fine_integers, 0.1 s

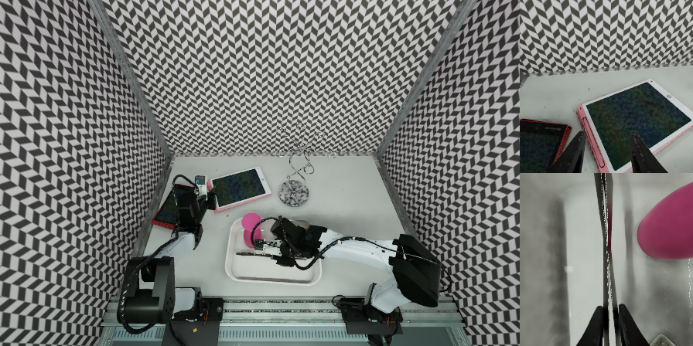R 165 25 79, 8 45 -89, 100 -8 5, 14. L 404 281 174, 95 -13 -28, -14 -99 0, 39. Camera -108 69 910, 63 1 -78, 0 -100 -1
16521,2549,7893,-20501,-19253,-5443,1417,40439,28099,17431,24449,-1721,18371,3933

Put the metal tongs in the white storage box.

15961,2193,5223,-20418,-19231,-5068,0,40438,28097,17424,24472,-1713,18355,4010
